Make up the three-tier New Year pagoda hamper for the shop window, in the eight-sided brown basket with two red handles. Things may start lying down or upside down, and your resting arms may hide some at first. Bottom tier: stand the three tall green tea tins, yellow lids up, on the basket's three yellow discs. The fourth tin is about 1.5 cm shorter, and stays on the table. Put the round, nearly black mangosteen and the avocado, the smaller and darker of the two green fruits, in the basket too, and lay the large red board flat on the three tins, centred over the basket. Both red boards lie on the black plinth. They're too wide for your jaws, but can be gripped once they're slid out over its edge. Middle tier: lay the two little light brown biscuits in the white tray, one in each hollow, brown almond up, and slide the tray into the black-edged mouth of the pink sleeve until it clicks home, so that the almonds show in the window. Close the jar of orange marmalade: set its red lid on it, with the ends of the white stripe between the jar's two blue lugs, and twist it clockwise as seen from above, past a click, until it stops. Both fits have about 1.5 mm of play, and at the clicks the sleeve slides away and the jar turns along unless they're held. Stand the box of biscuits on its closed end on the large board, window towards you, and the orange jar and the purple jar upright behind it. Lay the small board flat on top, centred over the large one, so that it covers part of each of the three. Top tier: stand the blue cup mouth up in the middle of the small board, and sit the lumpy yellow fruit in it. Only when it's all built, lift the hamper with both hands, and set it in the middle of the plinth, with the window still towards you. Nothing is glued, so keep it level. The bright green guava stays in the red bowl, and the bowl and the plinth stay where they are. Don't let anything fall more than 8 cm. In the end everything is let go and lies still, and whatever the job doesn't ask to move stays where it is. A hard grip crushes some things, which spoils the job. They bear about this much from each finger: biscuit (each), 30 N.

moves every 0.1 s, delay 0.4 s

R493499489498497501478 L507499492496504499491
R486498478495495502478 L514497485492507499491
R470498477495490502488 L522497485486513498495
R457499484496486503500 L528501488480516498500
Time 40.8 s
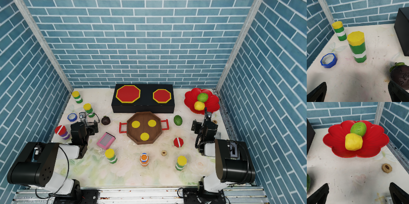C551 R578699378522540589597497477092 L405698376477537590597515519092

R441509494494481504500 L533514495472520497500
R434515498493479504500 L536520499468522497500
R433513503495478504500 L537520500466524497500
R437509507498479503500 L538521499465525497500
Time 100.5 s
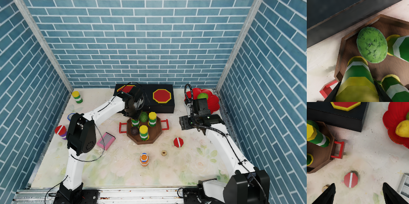C551 R546675362485581556597500526071 L477696382512596524590499457046

L500505499
L500505499
L498489492497499501500
L496473486496498502500
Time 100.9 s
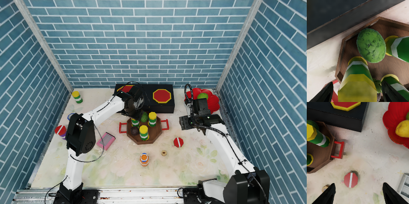C551 R546675362485581556597500526071 L477695383513596525590499457073

L493457488501495502500
L491447490507492502500
L492446514517488502500
L496446539525485501500
L504458565530483500507
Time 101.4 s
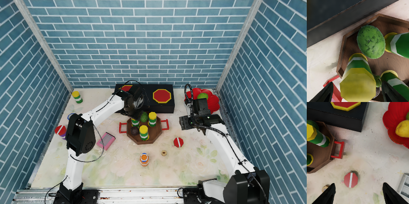C551 R546675362485581556597500526071 L476691381512597523590499457073

L506474579530482499507
L505496586528482501500
L504512586525482502500
L501522578522484503500
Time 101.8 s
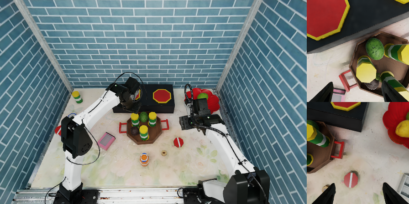C551 R546675362485581556597500526071 L474674387508591540594506466074

L500523572520485502500
L502525568524485499500
L505527568529483497500
L503527546524486497500
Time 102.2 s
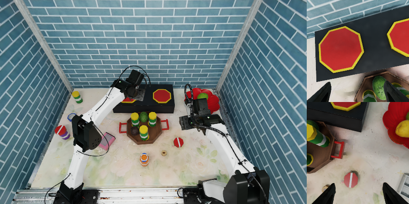C551 R546675362485581556597500526071 L477671410501577564597514482079

L502525528519489497500
L499528511510493499500
L499519504506496499500
L502496505507497497500
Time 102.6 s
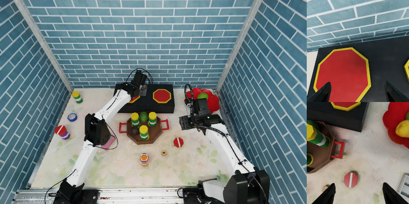C551 R546675362485581556597500526071 L478678429491561578598517497079

L503485505508497496500
L504482504507498496500
L503484503506498496500
L503485502505498497500
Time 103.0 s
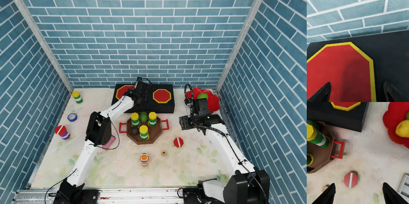C551 R546675362485581556597500526071 L476694432485559579598521503079

L503486502505498497500
L502487502505498497500
L501489502504498498500
L500494501
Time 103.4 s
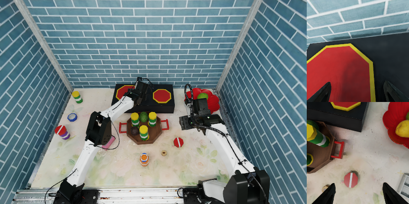C551 R546675362485581556597500526071 L477693433485557581598520504079

hold
L500503499
L500504499
L500504499
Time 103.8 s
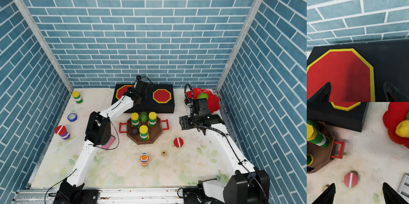C551 R546675362485581556597500526071 L476690433485554583598518507079

L500504499
L500504499
L500504499
L501503499
L501503500
L500502500
L501502500
L501502500
L500502500
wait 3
L502507501500501499500
L503513502502501499500
L503519501501501499500
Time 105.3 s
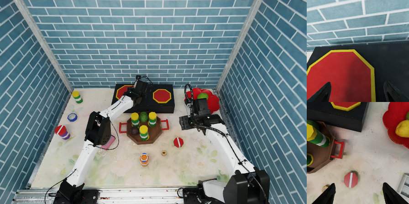C551 R546675362485581556597500526071 L476689434484553583598517508079

L502522499500501500500
L502514500
L503510501
L503506501
L502505500
L499504500
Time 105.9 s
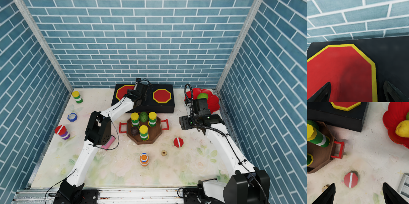C551 R546675362485581556597500526071 L476694433484554582598518508079

L496504500
L491503500
L486502500500501500500
L482502499
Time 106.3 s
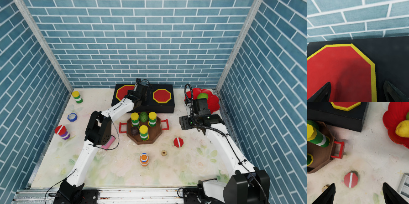C551 R546675362485581556597500526071 L476695434484553583598517508079

L476501500
L470501502
L466502502
L465502502
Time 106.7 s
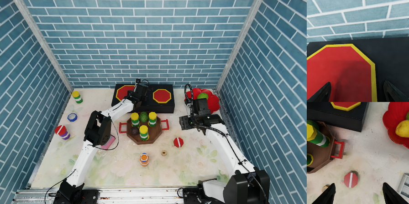C551 R546675362485581556597500526071 L476695433485552584598516508079

L464502502
L464503501
L465504500498502501500
L469504500497502502500
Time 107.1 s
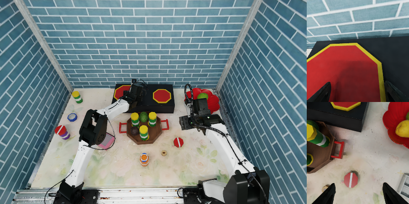C551 R546675362485581556597500526071 L468695433485552584598515508079

L472505499497501502500
L481505499498501502500
L488505498
L496502497497502501500
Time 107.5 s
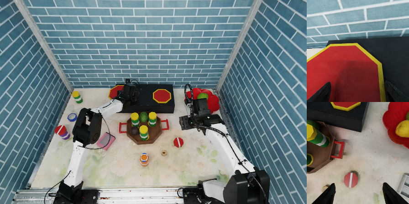C551 R546675362485581556597500526071 L459695433485552584598515508079

L500499496496501502500
L503492496496501502500
L505484495496501502500
L504475497
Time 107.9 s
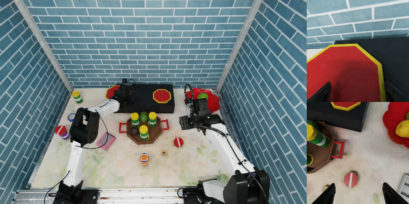C551 R546675362485581556597500526071 L455695434485552584598516508079

L504467499500501500500
L504466500
L503467500503501499500
L503473500503500499500
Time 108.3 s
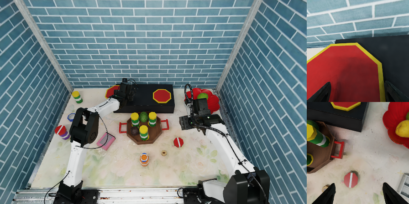C551 R546675362485581556597500526071 L454694433484555582598518507079

L503479500503500499500
L503482500503501499500
L503484500503501499500
L502484500503500499500
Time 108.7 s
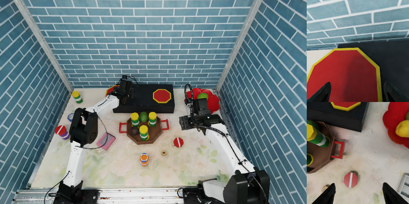C551 R546675362485581556597500526071 L455689433484556581598518507079

L503484500503500499500
L502485500503500499500
L502487501
L501491501
L500496502
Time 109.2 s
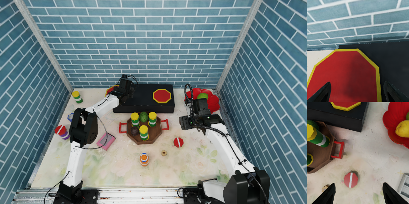C551 R546675362485581556597500526071 L455688433484556581598518507079

hold
L500502501
L500503500
L500503500
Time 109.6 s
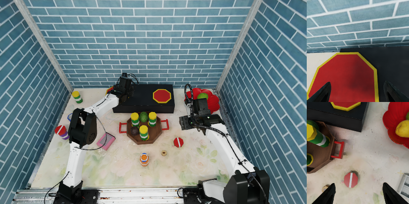C551 R546675362485581556597500526071 L456684433484554583598517507079

L500503500
L500503500
L500502500
L500502500
L500502500
L500503500
L500502500
L500502500
L500502500
L500502500
L500502500
L501495496503499491460
L502488492506498483460
L500480488507500472473
L499468488510502463493
L493462490512505457500
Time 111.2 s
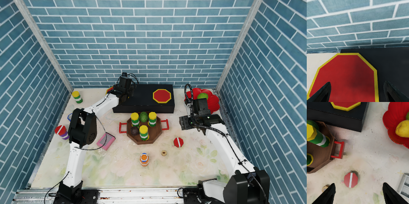C551 R546675362485581556597500526071 L455683433484553583598517508070

L481463492512506454500
L473473492510507454500
L473480490509509454500
L477485486507512455500
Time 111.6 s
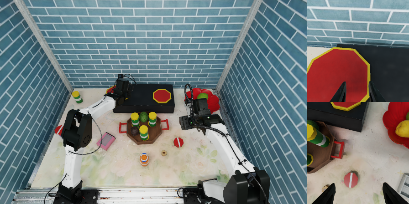C551 R546675362485581556597500526071 L456680428496552585599494509034

L479484483507515455500
L478488482505518456500
L477493480504519456500
L475496478504522458500
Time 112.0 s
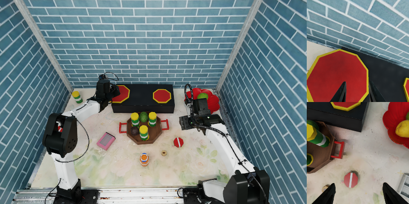C551 R546675362485581556597500526071 L444674425515542589588453507034

L476499474503524459500
L478507477503527462500
L480520479500530465500
L487544481494531468500
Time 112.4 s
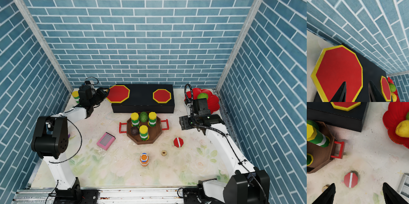C551 R546675362485581556597500526071 L431674420537528588561420500034

L492558481490531471500
L505549492490526478500
L514537501491522484500
L519514505496516492500
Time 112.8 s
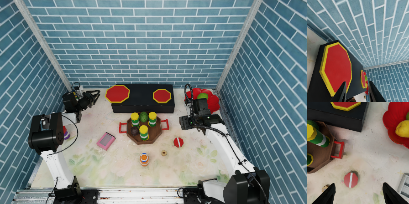C551 R546675362485581556597500526071 L418677416558507581525404491034

L518503507501511498500
L515504501500507500500
L511510497499505500500
L505515495497504500500
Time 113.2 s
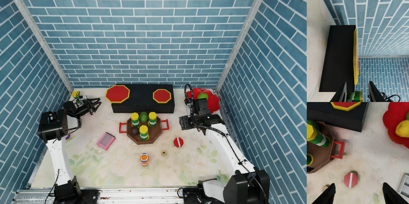C551 R546675362485581556597500526071 L416693417574500568500400500034

L502515495497503500500
L501515495497503500500
L501515495497503500500
L501515496497503499500
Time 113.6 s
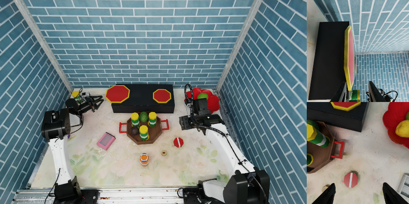C551 R546675362485581556597500526071 L420690419577498564499400497034

L501513497498502500500
L501507498
hold
L500497501
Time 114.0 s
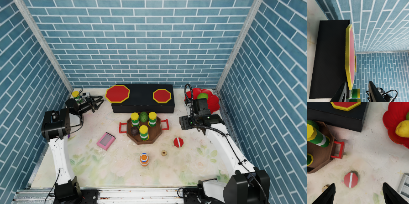C551 R546675362485581556597500526071 L420691418578498563499400497034

L499496501
L499497501
L500497501
L500497501
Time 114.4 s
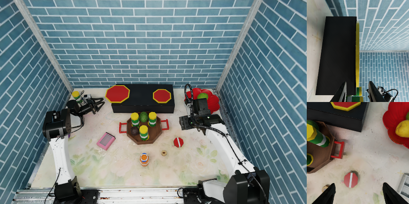C551 R546675362485581556597500526071 L421695417579499561499400500034

L500497501
L499497501
L499497501
L500497501
L500497501
L500497501
L499498500
L500498500
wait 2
L504500511498496499500
L508502521496493499500
L512503524496494499500
L518507521496496499500
L518511513497500499500
L517514507498502499500
L513514503498503500500
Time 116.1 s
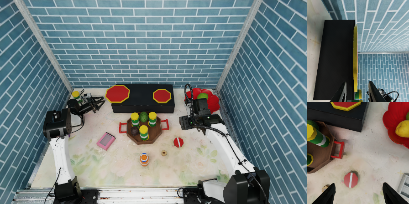C551 R546675362485581556597500526071 L422693420578499563499400499034

L511512500499503500500
L507511499
L505511499
L503511500
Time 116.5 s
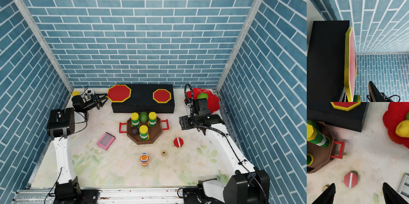C551 R546675362485581556597500526071 L427691425578498563499400498034

L503512500
L503512500
L503512500
L503511499499501500466
L503508499499501500466
L502503499500501500487
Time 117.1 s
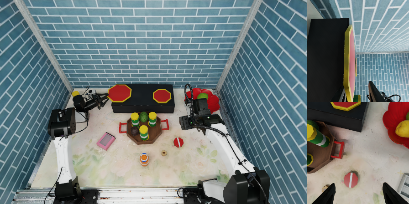C551 R546675362485581556597500526071 L428692425579498562499400498034

L501499499500500500495
L501499499500500499495
L501499499500500499495
L501492499498500499495
